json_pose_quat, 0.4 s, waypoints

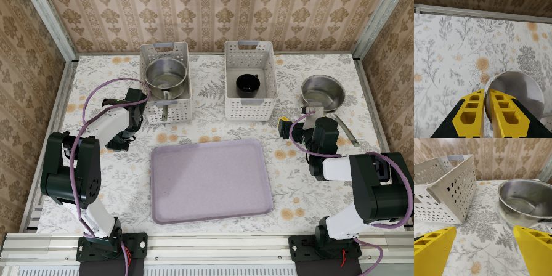R 386 -270 87, 91 13 -40, 11 -99 -6, 94. L 310 337 75, 13 53 -84, 99 -1 15, 7. Camera -161 28 956, 48 0 -88, 0 -100 0
{"right": {"position": [0.386, -0.270, 0.087], "rotation": [0.054, -0.836, -0.032, -0.545], "gripper": 0.094}, "left": {"position": [0.310, 0.337, 0.075], "rotation": [0.144, -0.668, -0.687, -0.247], "gripper": 0.007}}

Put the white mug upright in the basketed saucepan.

{"left": {"position": [0.306, 0.338, 0.119], "rotation": [0.144, -0.672, -0.685, -0.242], "gripper": 0.000}}
